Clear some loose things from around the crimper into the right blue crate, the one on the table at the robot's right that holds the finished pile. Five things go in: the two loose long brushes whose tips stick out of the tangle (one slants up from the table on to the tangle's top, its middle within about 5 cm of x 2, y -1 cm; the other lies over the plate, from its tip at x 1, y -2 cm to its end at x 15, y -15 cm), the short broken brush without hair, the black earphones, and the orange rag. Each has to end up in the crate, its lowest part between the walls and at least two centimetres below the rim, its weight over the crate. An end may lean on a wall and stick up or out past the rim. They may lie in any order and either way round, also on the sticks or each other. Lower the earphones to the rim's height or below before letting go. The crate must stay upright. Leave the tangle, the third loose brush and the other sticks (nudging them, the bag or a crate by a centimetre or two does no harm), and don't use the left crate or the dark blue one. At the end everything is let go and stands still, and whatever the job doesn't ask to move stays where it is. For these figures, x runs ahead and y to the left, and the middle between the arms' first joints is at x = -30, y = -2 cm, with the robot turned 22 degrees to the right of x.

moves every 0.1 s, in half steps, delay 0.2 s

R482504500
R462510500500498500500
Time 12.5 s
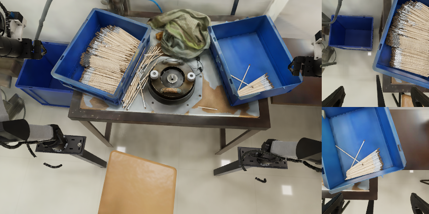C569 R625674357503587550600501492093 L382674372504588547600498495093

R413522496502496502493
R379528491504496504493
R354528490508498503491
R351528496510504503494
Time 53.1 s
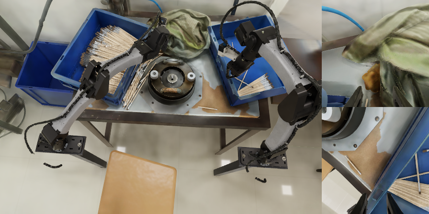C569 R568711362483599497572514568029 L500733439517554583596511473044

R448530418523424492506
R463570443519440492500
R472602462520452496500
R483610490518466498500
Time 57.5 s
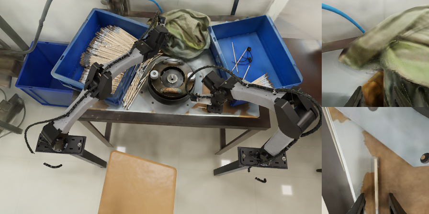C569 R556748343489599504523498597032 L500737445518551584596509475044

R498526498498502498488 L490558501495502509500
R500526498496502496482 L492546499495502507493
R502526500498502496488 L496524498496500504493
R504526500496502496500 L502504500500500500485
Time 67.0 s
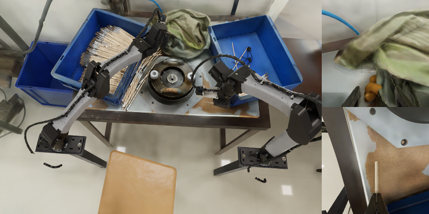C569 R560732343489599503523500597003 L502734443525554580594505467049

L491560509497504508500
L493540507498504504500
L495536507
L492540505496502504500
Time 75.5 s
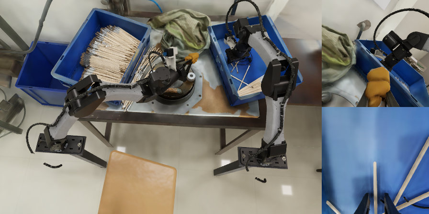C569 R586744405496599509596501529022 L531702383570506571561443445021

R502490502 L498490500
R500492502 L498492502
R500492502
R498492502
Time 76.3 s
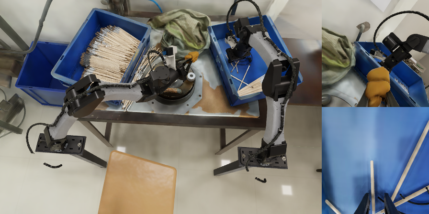C569 R587743406497599511596499529022 L531700384570505571560443444021

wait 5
R498482498496502504500
R494464499495504511500
R488424497490508521500
R483400492485512532500
R472380479488514545500
R464386461487514553500
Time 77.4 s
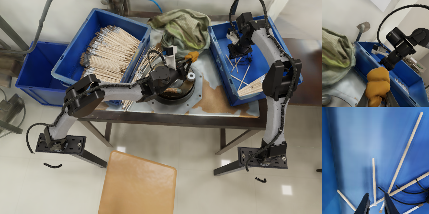C569 R586732408492599513596504527022 L531700384570505571560443444021

R434404438478514564509
R404384437483514572509
R369382434477514576521
R351394432469514579517
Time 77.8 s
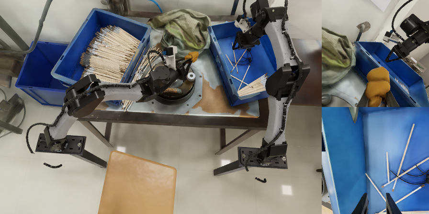C569 R582714406470595513595527518029 L531701384570505571561443444021

R339424429453514575523
R334446427440514570515
R349462434440516562519
R368470444445516555512
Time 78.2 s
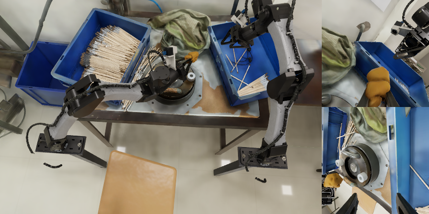C569 R561696396438578505578562502061 L531701384570505571561443444021

R382494461462514542507
R388502480481510532500
R399512495496504522500
R410520504501502516500
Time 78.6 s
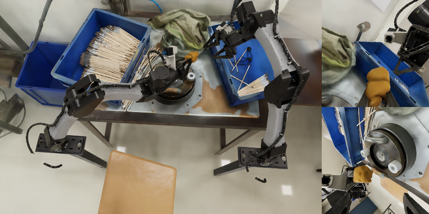C569 R546696387426566492566572480073 L531701384570505571561443444021

R431520511503502514500
R447518511503500510500
R465506509505500510500
R475500508507498507500
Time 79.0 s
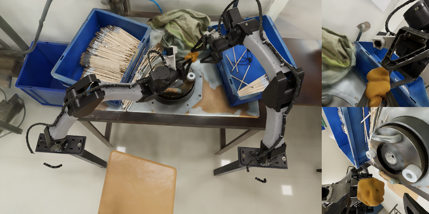C569 R533701386422563492562575477074 L531701384570505571561443444021

R482502504505498506495
R486500501503496506495
R486502499502496504492
R486502497502496504492
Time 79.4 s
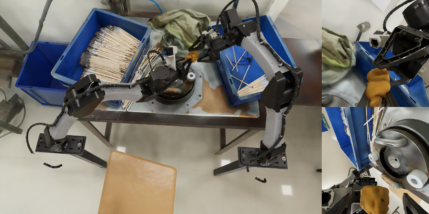C569 R532700387421561494561576477069 L531701384570505571561443444021

R488502497502496504492
R492504497500496504492
R496502498498498502492
R498502500498498502492
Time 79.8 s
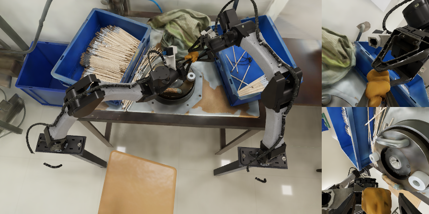C569 R531700387421561494561577479059 L531701384570505571561443444021

R500502500500500500492
R500502500500500500492
R500504502500500500492
R500504502500500500492
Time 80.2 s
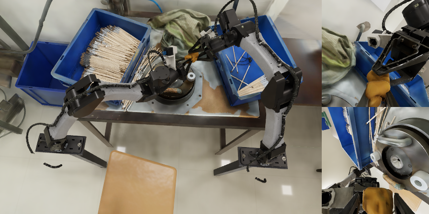C569 R530700387420560494560577479046 L531701384570505571561443444021

R500504500500500500492
R500504500500500500492
R498502500500500500492 L502504498
R498502498500500500492 L502504498
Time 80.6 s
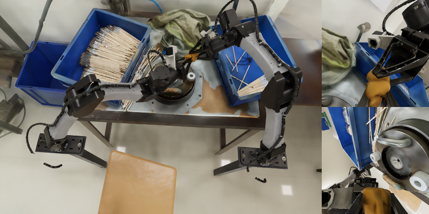C569 R531700387420560494560577479035 L530700384570505572561443445021

R500502498500500500495 L502504498
R500500498500500500495 L502502496
R500500498498500498506
hold
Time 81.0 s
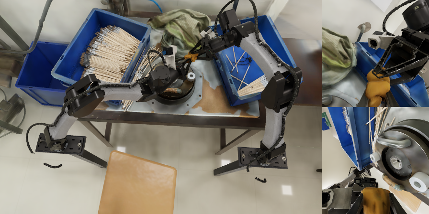C569 R530701387420560494560578479035 L530701384570506572561443445021

hold
hold
L502500498500502498540
L500500498500500500540
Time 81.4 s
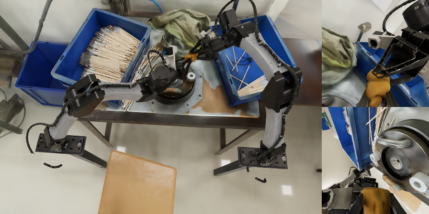C569 R530701387420560494559578479035 L530701384570506572561443445021

L500502500500500500525
R501498506
R503500508
R503504508
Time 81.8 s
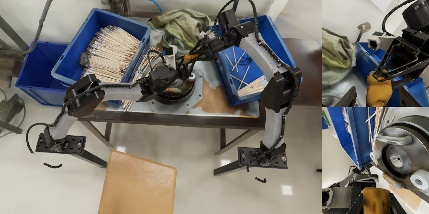C569 R530700386420560493560577479035 L530700384570505571561443445061

R503508506
R503508506
R517508514504502496500 L489502487
R530508521505502489500 L478502476
R570508544514504477500 L439498451
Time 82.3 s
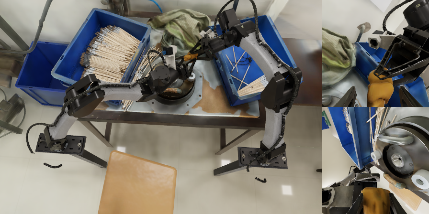C569 R530700386420560493560577479035 L530700384570505571561443445062

R608508562519506464500 L409478432
R644512575528508453500 L396450439499502514500
R660518573529508447500 L398430461499502530500
R663526567535506443500 L396432486498502546500
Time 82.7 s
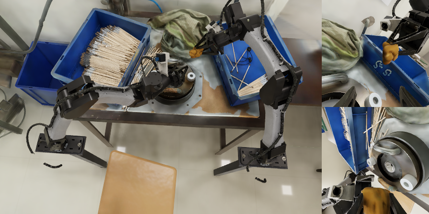C569 R539698394426567501566573484035 L520705377570511570563445445062

R663526567539506440500 L391464494494504563500
R659538567536508434500 L384508503489504575495
R658540576536510430500 L384536503484504582495
R633568568524508431500 L395542498483506578506
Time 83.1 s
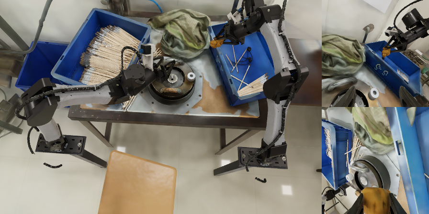C569 R562700407445581519581557491035 L505685373569517570569454443061

R610596560512506435500 L407528493484508570509
R574614543509506445500 L429520491489506553509
R551620529510504453500 L443516491490506541505
R536610519513504463500 L463520491493504529500
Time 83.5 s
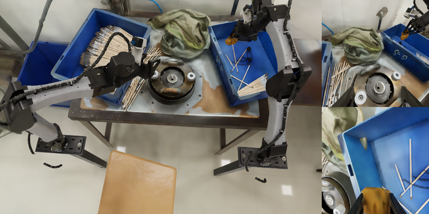C569 R581712416475592530596528492035 L490686374560543567579476444068

R525566528527502469500 L476518496494502519500
R512526537534500481500 L484508498497500512500
R506510540533500489500 L488498499499500506500
R503504536528500493500 L488494501
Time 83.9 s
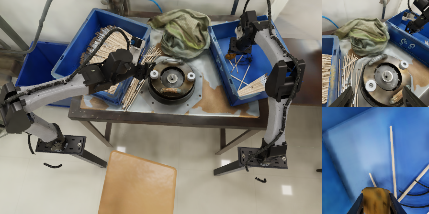C569 R586736414491596525599512490035 L487689373557551564580483443070

R504512526520500494500 L490492503
R505512516514500495500 L492490503
R507510509507500493500 L494490503
R506510503505502493528 L496494500
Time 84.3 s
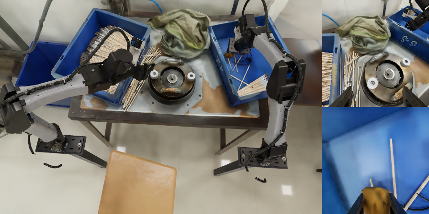C569 R586737418490593535599513491035 L486689373556553564580484443070

R508512499501502494528
R506512497501500494517
R504506498
R504506498
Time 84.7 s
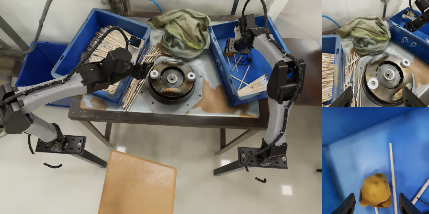C569 R586737418491593536599513491062 L485688373556552564580484443070

hold
R500496502
R500494500
R500494500
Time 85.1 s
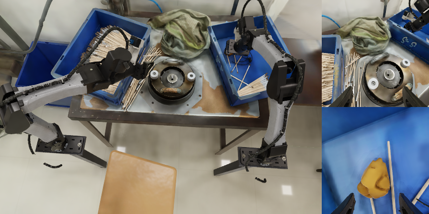C569 R587739418493593536599511491062 L485688373556552564581484443070

R500494498
R500494500
R498494500
R500494500
R500494500
R500494500
R500494500
R500494500
R500494500
R500494500
R500494500
R500494500
hold
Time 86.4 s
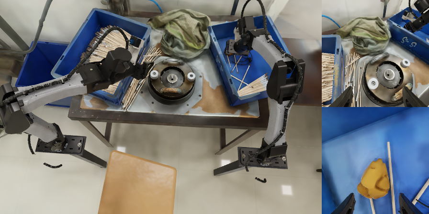C569 R587739418493593537599510492062 L485688373556552564581484443070

hold
hold
hold
R500484496
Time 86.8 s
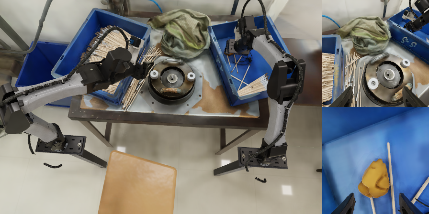C569 R587738418493593537599510492062 L485688373556552564581484443070

R501466494
R505420486
R506376479
R514346458510490495505
R524340433513480489505
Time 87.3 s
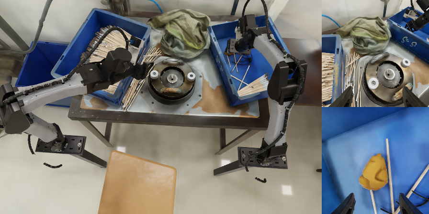C569 R587733416494593536599510492062 L485688373556552564581484443070

R529368421508478483505
R529404423504478482500
R525458443496484482500
R520494460493488485500
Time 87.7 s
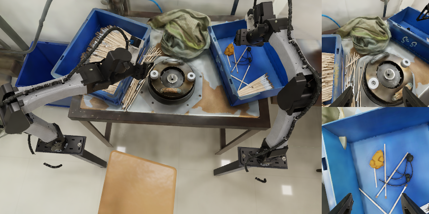C569 R589704408492588546600508501068 L485688373556552564581484443070

R514516479491494489500
R511522489491496493500
R510518495493500495500
R508514499
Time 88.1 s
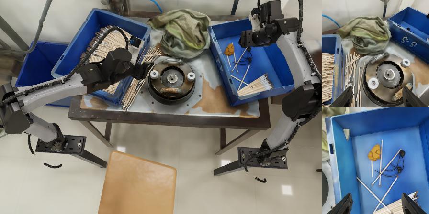C569 R590699402494589546600503507069 L485688373556552564581484443070

R506514501
R506512501
R506512503
R502512504
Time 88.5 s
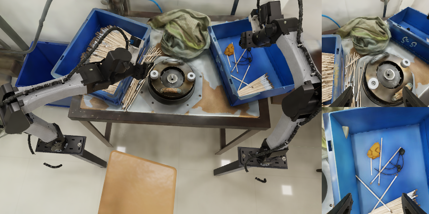C569 R591699401495589544600502508069 L485688373556552564581484443070

R502512504
R502512502
R500510502
R500510502
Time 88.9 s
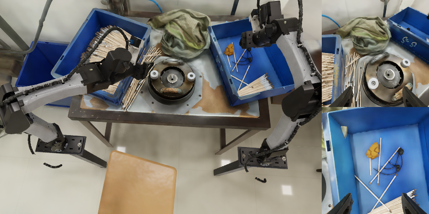C569 R591699402496589544600501508069 L485688373556552564581484443070

R500510502
R500508502
hold
hold
hold
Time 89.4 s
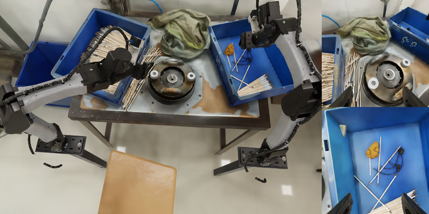C569 R591701402496590543600501508069 L485688373556552564581484443070

hold
hold
hold
hold
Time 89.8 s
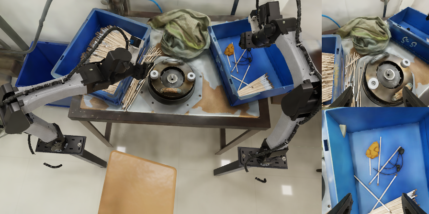C569 R591701402496590543600501508069 L485688373556552564581484443070

hold
hold
hold
hold
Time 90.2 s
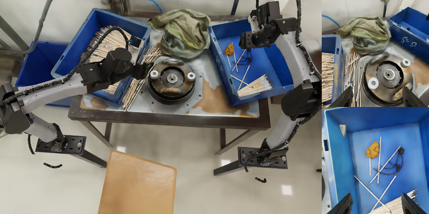C569 R591701402496590543600501508069 L485688373556552564581484443070

hold
hold
hold
hold
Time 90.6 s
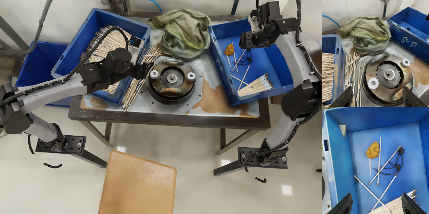C569 R591701402496590543600501508069 L485688373556552564581484443070

done
